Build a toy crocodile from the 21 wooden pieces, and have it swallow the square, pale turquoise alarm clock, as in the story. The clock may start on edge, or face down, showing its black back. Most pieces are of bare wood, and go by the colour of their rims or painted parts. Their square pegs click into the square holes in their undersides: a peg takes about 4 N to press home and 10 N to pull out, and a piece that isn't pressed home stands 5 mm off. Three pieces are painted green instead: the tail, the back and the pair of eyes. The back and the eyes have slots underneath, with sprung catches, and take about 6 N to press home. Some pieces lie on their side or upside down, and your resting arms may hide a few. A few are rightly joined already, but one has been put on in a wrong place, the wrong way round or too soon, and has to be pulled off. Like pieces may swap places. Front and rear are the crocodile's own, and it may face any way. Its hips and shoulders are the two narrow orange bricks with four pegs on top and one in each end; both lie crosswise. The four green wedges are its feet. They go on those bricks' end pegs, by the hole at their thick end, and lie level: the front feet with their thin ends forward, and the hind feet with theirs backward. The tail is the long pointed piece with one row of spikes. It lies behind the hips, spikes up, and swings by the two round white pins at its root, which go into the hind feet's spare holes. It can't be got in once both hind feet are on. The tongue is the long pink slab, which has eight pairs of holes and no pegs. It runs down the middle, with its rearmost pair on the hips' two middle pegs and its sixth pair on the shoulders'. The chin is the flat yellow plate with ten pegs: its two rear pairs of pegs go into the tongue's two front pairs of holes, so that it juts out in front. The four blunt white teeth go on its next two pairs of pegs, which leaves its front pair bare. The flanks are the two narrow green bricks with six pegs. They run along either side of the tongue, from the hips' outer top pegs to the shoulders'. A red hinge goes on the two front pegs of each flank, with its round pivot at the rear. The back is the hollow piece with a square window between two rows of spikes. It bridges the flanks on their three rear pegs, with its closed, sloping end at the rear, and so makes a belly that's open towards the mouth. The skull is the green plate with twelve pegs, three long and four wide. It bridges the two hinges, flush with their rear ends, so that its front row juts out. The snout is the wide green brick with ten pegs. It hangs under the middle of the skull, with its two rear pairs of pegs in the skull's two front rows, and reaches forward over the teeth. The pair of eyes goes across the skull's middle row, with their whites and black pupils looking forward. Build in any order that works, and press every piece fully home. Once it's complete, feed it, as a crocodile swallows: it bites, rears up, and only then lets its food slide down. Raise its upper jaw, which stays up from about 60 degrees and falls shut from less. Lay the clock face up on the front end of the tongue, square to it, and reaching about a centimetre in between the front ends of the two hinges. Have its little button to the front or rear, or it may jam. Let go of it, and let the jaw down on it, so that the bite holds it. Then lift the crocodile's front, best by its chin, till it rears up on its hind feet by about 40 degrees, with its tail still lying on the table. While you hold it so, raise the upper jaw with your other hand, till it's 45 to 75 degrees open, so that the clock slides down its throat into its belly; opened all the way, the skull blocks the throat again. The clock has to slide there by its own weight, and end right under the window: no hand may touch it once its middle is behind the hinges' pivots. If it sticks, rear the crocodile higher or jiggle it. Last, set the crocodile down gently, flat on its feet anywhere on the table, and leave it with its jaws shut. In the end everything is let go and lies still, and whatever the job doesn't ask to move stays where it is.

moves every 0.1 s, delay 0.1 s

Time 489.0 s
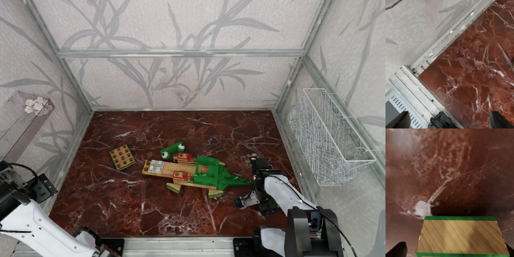C550 R573713321526596501483503598084 L378650308460582541572500570078

R501508506
R501506507
R501505507503500500500
R501504507503500500500
R501503506
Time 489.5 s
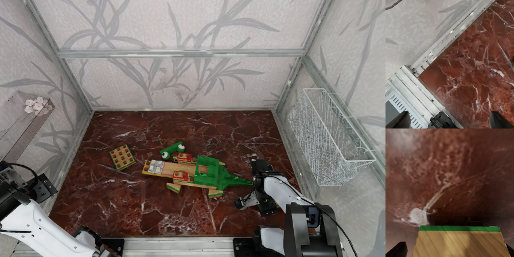C550 R574716321526596501483503598084 L378650308460582541572500570078

R500502505
R500501505
R500500505
R500500505
R500499504502500500460
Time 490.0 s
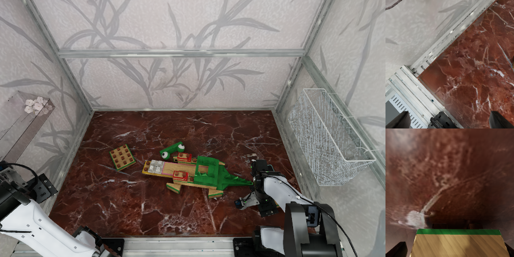C550 R574717321526596502483503598084 L378650308460582541572500570078

R500499504502500500460
R500499503501500500460
R500499502501500500460
R500499502501500500460
R500499502501500500460
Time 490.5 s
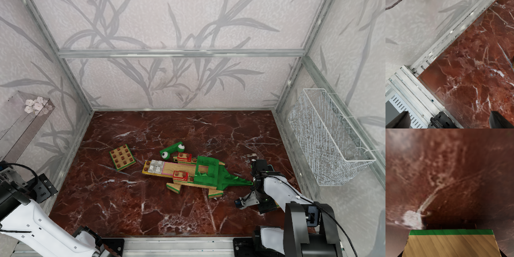C550 R574717322526596503483502598063 L378650308460582541572500570078

hold
hold
hold
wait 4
R500496497499500500490 L504500504500500499500
R500493495 L509501508501500498500
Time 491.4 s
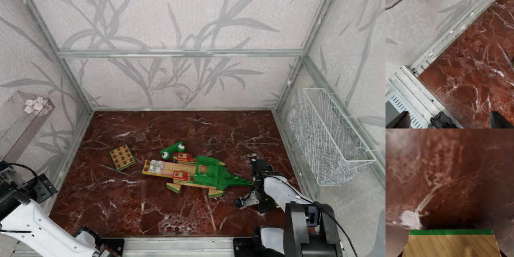C550 R574717322526596504483501598063 L378650308460582541572500570078

R498483495498500501490 L524502522506503493500
R497474496 L535503531510504489500
R485461505506501504490 L550505541514506480500
R473454512513502507490 L557507547515505473500
R463452515518504511490 L557506548513505467500
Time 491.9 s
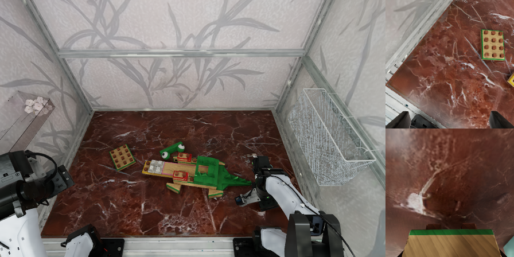C550 R572708324525596508482497598063 L393651319480582554583485554078

R460454517519506514490 L557505549511506464500
R461458516519507516490 L555504549507507462500
R462460517519507518490 L558504548504511462500
R463460519520506519490 L560502546501514462500
R463458521520505521490 L560500544499515462500
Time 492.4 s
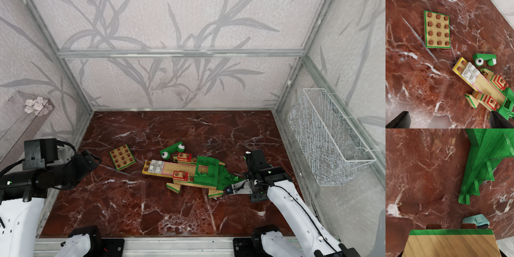C550 R558692330511594532485469594063 L414654336520578560574448542078

R462457523521504522490 L560500541496516463500
R461455525522503524490 L559499538493517463500
R460453526522501525490 L559500536489518465500
R460451527522500526490 L559498534487518466500
R459448528523498527490 L561493534485519467500
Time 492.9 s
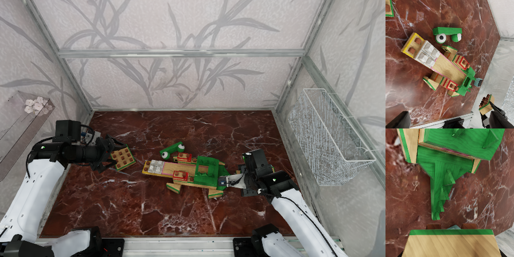C550 R548681335494587549495450587063 L432659350558569544556428540078

R458446528523497528490 L560489534483518468500
R456446529523495529490 L561489535479518470500
R454447530523493530490 L562492535475519472500
R451452530523492531490 L562494534475518476500
R448457529523490531490 L559496531474517479500
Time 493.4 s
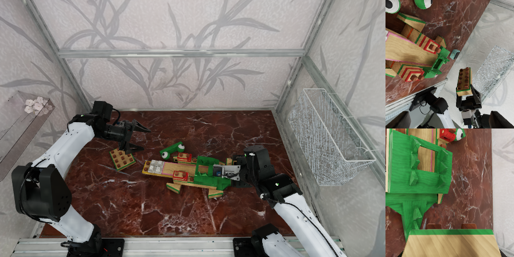C550 R535669343469569566509433574063 L456661370586550510539423550078

R445464527522489531490 L551498519479513485500
R444463528522488532490 L544499510483510489500
R443461529521486532490 L532500496486506493500
R443458528522485533490 L524499493489503495500
R441454527522484533490 L514499492492501496500
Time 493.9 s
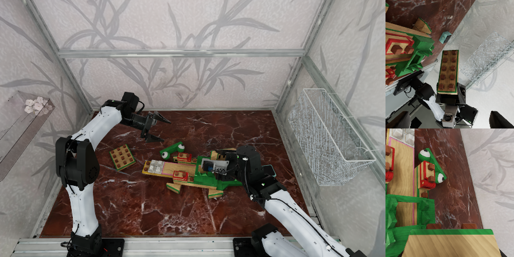C550 R518669351445548569521428567063 L474663379592538490537427557078

R440453524523483533490 L508500495494501496500
R439460524518483531490 L505501495494501497500
R440467523515484529490 L505499494495501497500
R438457523515483529490 L504499494495501497500
R434441524517482530490 L504499494495501497500
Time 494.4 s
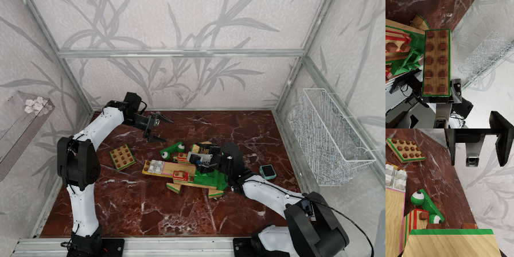C550 R498673362426529561528431567063 L475663379592537489536428559078

R450433516517485526490 L504499493496502498500
R469435506517489521490 L503499495497501498500
R487446497514494516490 L502500496
R492458496511496512490 L500501497
R494464498510497510490
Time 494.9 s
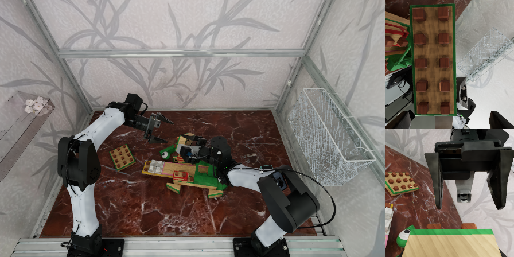C550 R485666368416512553532432566063 L477663378593534487535429562078

R494466498510497509490
R494469498509497508490
R495474498508498506490
R497482499506499504490
R500490499504500502490
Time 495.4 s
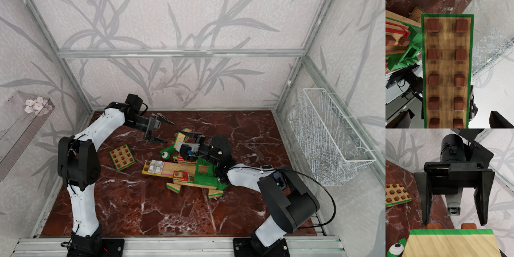C550 R484660368414503552535430562063 L477663377593534486535430562078

R501495500
R501498500 L500498501
hold
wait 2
L504500500
L508502500502501500500
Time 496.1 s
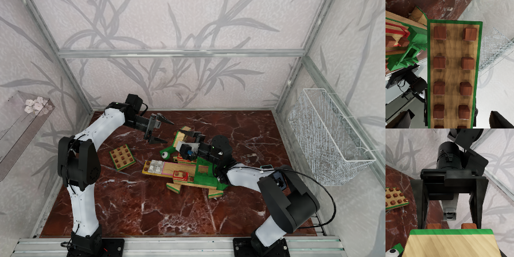C550 R483658367414500551536429561063 L477663377593534487535430562078

L516505499
R501502500 L521507499
R500502500 L517506500
R500502500 L515505502503500501500
R500503500 L512504504504499501500
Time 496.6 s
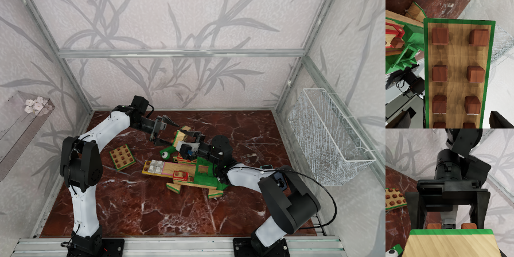C550 R483657367414500551536429560063 L483665376593533484535429561078

R500503500 L512506504503499502500
R500502500 L510505503503499502500
R500502500 L509504504503499502500
L508506504503499502500
L508507504502499502500
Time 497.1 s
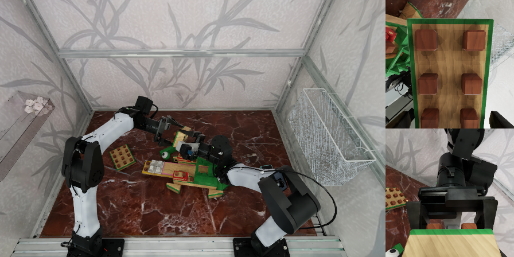C550 R483658367414501551536429561063 L487666376593533484535428560078

L508507503
L507508503
L506509504502498502500
L504508504502498502500
L502506504502499502500
